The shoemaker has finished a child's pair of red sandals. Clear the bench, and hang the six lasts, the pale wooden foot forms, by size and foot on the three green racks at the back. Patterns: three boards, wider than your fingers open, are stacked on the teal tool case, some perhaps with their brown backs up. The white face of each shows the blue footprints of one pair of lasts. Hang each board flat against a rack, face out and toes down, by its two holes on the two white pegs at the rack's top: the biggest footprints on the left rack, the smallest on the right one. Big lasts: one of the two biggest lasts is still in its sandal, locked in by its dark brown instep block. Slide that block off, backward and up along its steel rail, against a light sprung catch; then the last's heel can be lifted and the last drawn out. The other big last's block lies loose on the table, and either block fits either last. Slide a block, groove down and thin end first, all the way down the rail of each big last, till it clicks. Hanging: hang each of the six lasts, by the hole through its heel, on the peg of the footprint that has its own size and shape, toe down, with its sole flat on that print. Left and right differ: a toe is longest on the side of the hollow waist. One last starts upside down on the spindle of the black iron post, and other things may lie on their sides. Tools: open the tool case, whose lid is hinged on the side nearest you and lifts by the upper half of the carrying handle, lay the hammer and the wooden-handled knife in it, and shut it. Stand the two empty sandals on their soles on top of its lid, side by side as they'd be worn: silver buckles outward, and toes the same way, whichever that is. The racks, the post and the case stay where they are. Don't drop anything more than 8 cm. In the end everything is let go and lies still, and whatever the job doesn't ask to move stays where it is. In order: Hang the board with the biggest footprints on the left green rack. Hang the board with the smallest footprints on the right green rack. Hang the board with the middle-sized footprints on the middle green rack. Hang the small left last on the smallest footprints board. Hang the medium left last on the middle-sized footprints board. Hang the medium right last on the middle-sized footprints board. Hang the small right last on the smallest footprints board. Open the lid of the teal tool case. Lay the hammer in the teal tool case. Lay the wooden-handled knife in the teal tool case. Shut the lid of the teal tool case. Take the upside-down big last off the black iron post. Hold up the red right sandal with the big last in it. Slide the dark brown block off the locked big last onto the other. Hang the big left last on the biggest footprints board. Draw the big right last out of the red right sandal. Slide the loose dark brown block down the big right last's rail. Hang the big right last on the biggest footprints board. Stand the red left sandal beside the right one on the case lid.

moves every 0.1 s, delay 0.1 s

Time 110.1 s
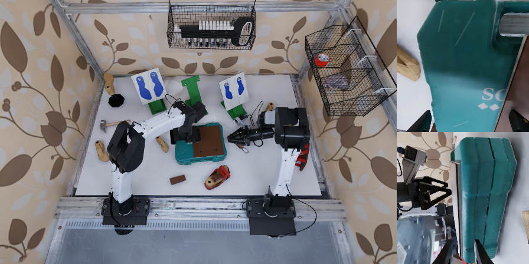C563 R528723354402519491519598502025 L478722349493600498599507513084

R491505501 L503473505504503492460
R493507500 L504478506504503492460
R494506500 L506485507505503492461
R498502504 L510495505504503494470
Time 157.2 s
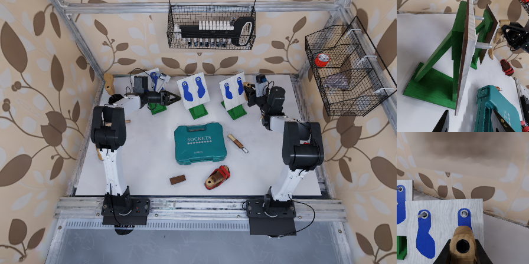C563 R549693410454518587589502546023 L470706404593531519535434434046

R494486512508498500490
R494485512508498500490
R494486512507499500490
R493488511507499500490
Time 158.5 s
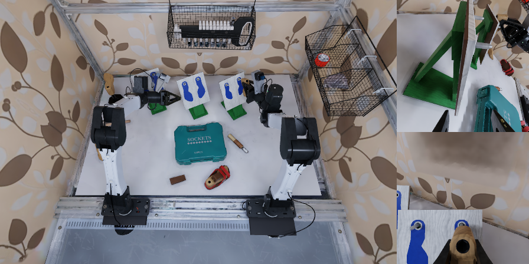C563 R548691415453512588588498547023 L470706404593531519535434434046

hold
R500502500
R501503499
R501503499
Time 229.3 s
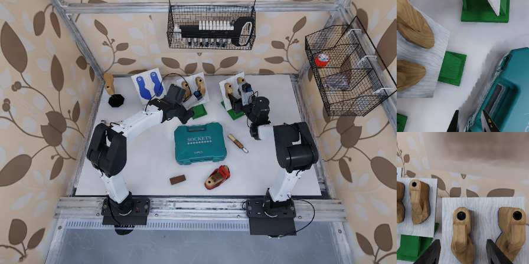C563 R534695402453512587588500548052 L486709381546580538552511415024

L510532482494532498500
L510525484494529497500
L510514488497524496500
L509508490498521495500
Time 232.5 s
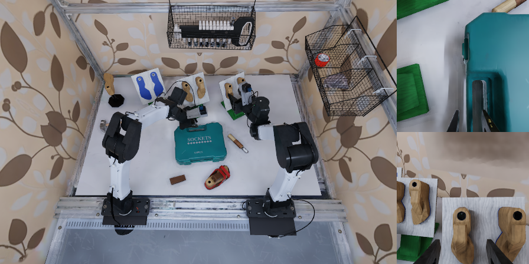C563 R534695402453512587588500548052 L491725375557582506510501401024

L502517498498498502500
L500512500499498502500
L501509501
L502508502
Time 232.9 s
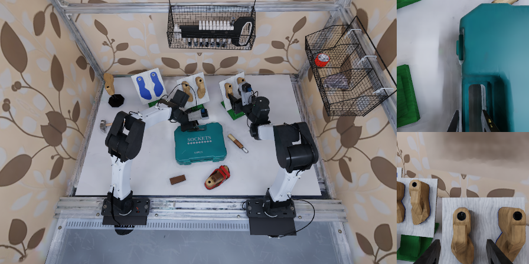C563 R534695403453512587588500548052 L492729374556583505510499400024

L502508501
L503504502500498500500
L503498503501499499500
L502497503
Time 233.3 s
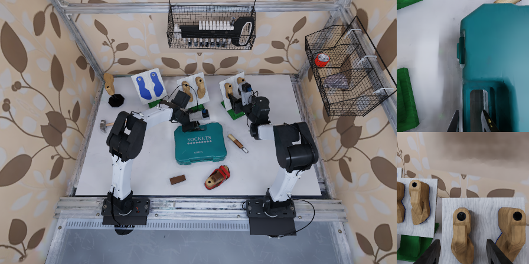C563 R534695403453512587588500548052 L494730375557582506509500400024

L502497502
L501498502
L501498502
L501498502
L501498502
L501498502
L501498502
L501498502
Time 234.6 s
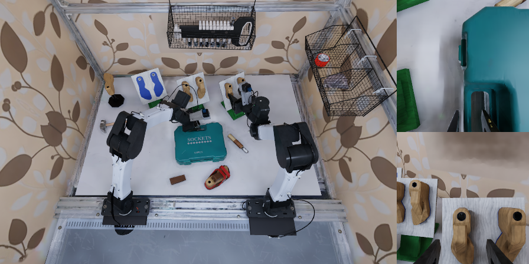C563 R534695403453512587588500548052 L494730375557582506510500401024

hold
hold
hold
L499501500499500500476
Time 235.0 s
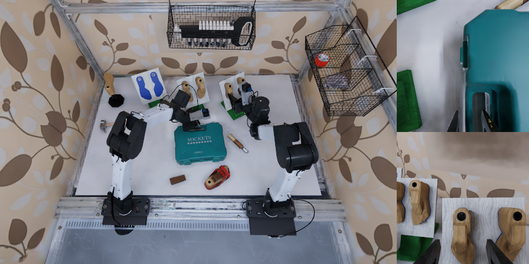C563 R534695403453512587588500548052 L494729375557582507510501401024

L499501500500500500476
L499501499499500500492
L499501498499500500495
L499501498499500500495
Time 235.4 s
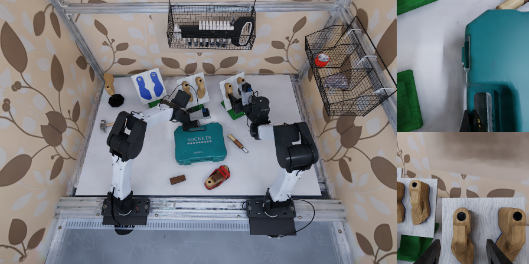C563 R534695403453512587588500548052 L494729376557582507510501401006

L499501498499500500495
L499501498
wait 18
L499495499501500500495
L498490499502501500495
L498486498505500500495
L498482498507500501495
L498478499510501501495
L500474502513501501495
L501471502515501502495
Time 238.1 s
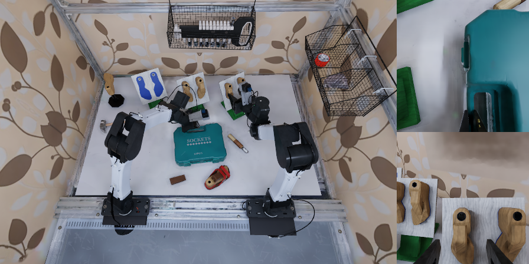C563 R534695403453512587588500548052 L493729374557582509511502401006

L502467504517501502495
L503463503520502502495
L503460502522501502495
L503457500524501503495
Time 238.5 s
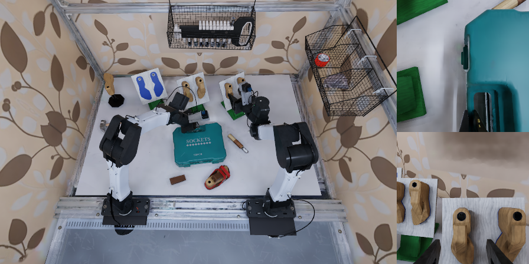C563 R534695403453512587588500548052 L493724373556581517512513402006

L503456500525501503495
L504456499526501503495
L503456498526501503495
L503457496526501503495
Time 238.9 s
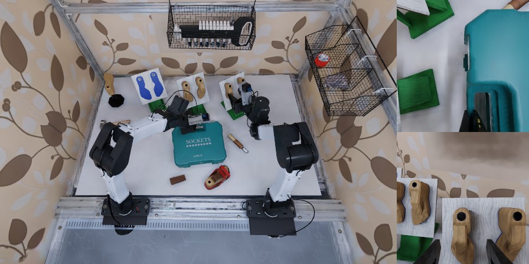C563 R534695403453512587588500548052 L493716370554578532511531406006

L503458494526501503495
L503460492526501502495
L503461491526501502495
L503463491526500502495
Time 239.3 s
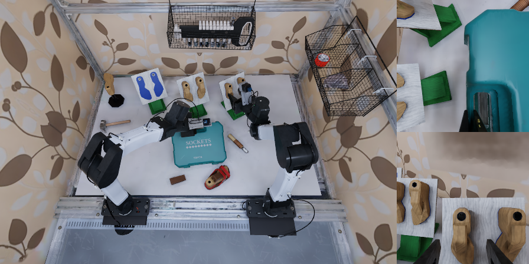C563 R534695403453512587588500548052 L493708365553572546510548413006

L503464491525500503495
L503466490525499503495
L503467488525499503495
L503469487525499503495
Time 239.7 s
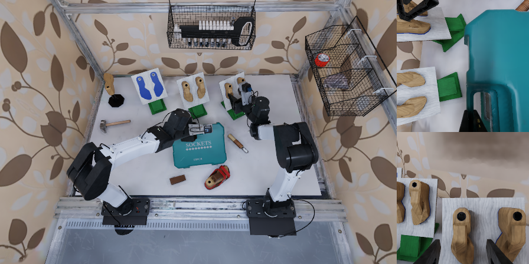C563 R534695403453512587588500548052 L494701360552563558508564424006

L503471486525499502495
L503473485524499502495
L503475484524498502495
L503476483523498503495
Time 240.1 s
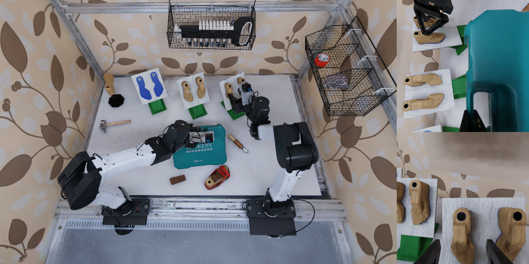C563 R534695403453512587588500548052 L494696354551551569507578438006

L503478482523498503495
L503480482522498503495
L503481481522498502495
L503483480522497502495
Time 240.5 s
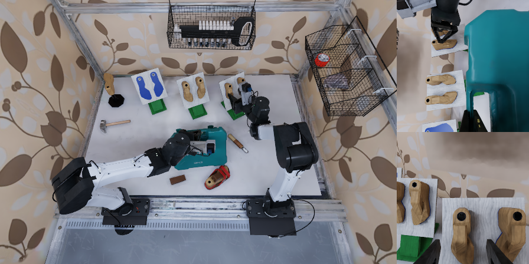C563 R534695403453512587588500548052 L495691347550538578505588454006

L502484480522497502495
L504492480521497504495
L504500479520498506495
L504501479519498506495
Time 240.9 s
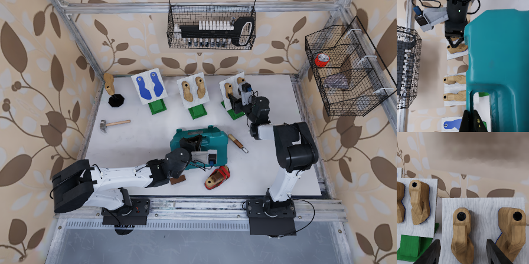C563 R534695403453512587588500548052 L496688340549522584504596473006

L503502478518498506495
L502504484512498506494
L501505486510499506494
L501507487509499506494
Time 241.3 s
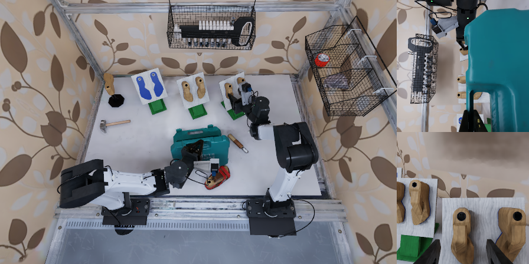C563 R534695403453512587588500548052 L497687335548510587503599487007

L501507486509499506494
L501507486509499506494
L500508489506500505494
L500508490506500505494
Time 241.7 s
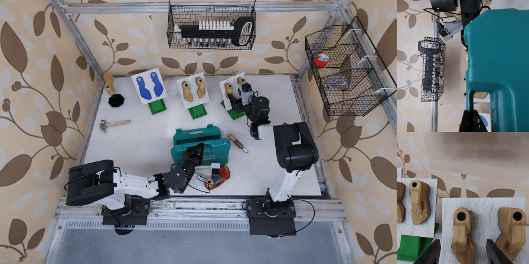C563 R534695403453512587588500548052 L498686331547502588502600497007

L500509490505500505494
L500509490505499505494
L501507492503500503494
L503505495501500501494
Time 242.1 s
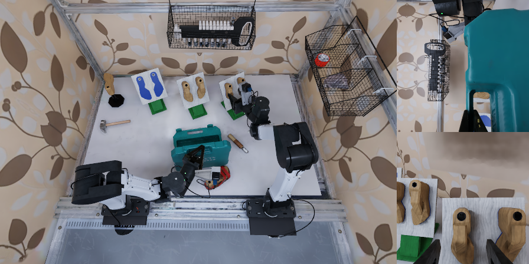C563 R534695403453512587588500548052 L498686329548498588501600502007

L503505497
L503506497
L502506497
L502506497
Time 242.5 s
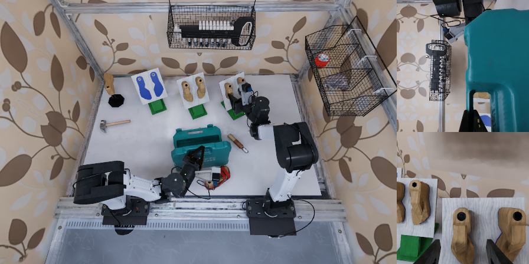C563 R534695403453512587588500548052 L498686329548497588501600503007

L502505498
L502505498
L502506498
L502505498
L502506498499500501518
L502506497499500501518
L494502487500500500515
L483492479500498497500
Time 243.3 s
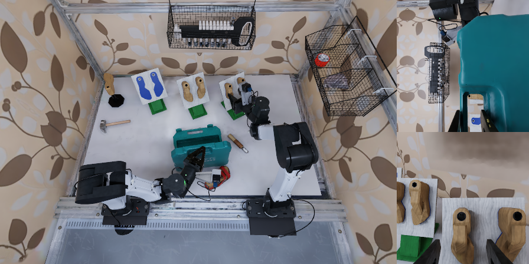C563 R534695403453512587588500548052 L500688327551499586498600502023

L477493476499496498500
L474488479499493496500
L478473485495490492500
L480464487490489491500
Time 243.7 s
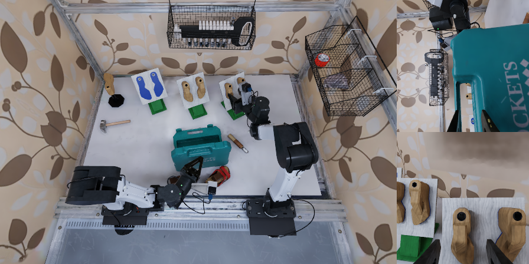C563 R534695403453512587588500548052 L496690316554503584494600501024

L472449493485487490518
L464441496481485490518
L454457506481485495509
L448477513481486501500
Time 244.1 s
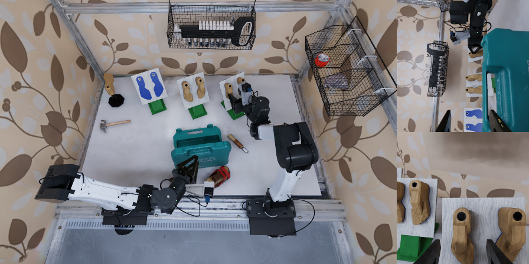C563 R534695403453512587588500548052 L491672313550510586508598484042

L445488518482487504500
L443491522483488503500
L444493526484489501500
L447495526484491501500
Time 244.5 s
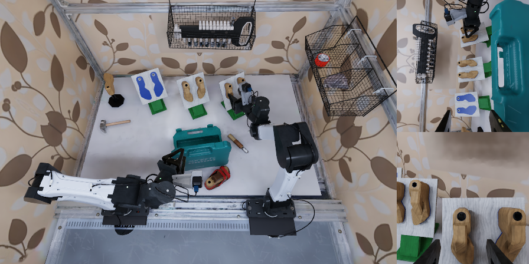C563 R534695403453512587588500548052 L477670318541528587505594467042

L463493517489494499500
L468491515490496497500
L469492517490497496500
L462490524489495495500
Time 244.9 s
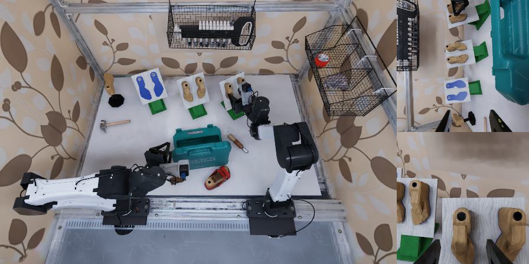C563 R534695403453512587588500548052 L465674325533543584504588453042

L472484518494498495500
L476485515494501496500
L477488517494502497500
L469490523493500497500
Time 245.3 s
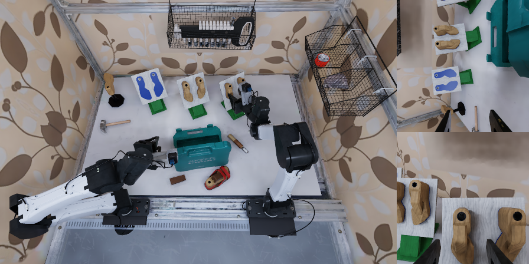C563 R534695403453512587588500548052 L453677332527555579508581442042

L480485516497502496500
L485485514498505497500
L485487517497506498500
L474489525496503499500
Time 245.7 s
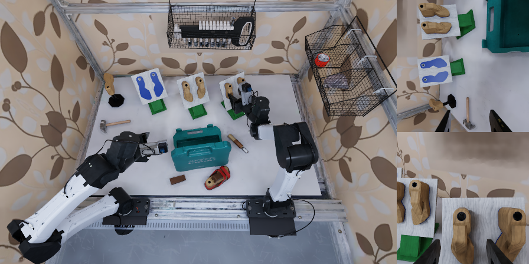C563 R534695403453512587588500548052 L444680337524564573512573433042

L482487520499504499500
L486490518499506500500
L485491520499506500500
L474490526499503501500
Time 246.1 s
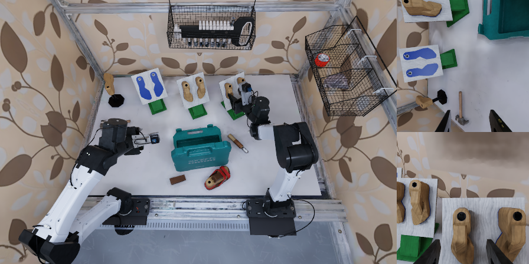C563 R534695403453512587588500548052 L435685343522574564513563423042

L480487522502503502500
L482490522501505503500
L479491523501504503500
L470495529499502504500
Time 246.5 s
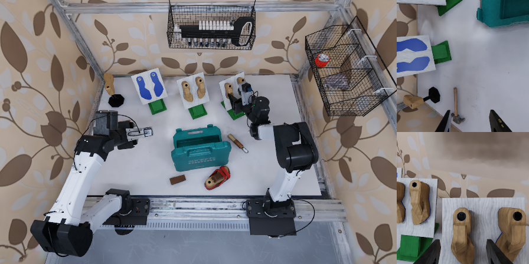C563 R534695403453512587588500548052 L428689349521580556514554417042

L476493524501502504500
L477494524501503505500
L475495525500503505500
L467499530498501506500
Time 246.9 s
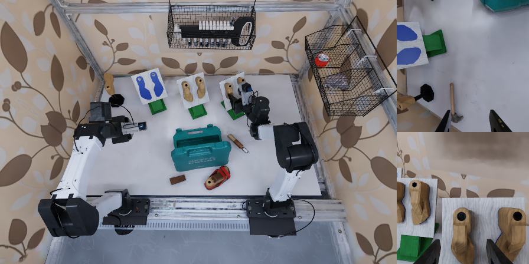C563 R534695403453512587588500548052 L420694355520585548514546412042

L473497525499501506500
L473499523499501506500
L471500524498501507500
L464504528496500507500
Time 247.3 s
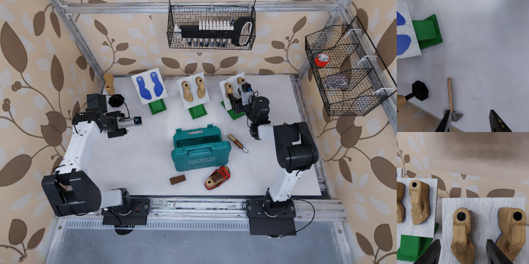C563 R534695403453512587588500548052 L413699361517590540515538409042

L470501523498500507500
L469503522498500508500
L467504522497500508500
L460508527495500509500
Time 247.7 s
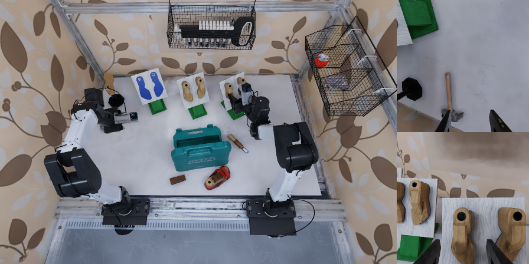C563 R534695403453512587588500548052 L406705367515594532515530406042

L466506521496500508500
L466507519495500509500
L465507519495500509500
L459511523493499509500
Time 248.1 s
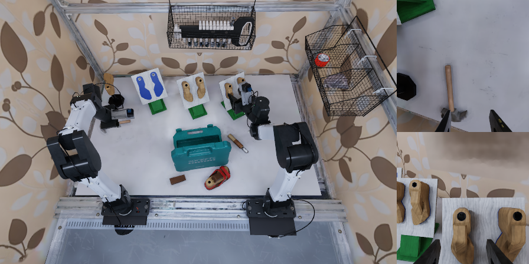C563 R534695403453512587588500548052 L398711373512597523515521403042

L465509517494500508500
L466510515493500508500
L466511515492500508500
L463513518492500509500
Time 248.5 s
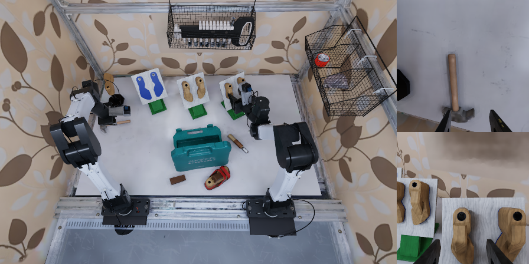C563 R534695403453512587588500548052 L390718380509599514517513402042

L466512512493500508500
L471509506492500507500
L474505505493500507500
L475503507494500507500
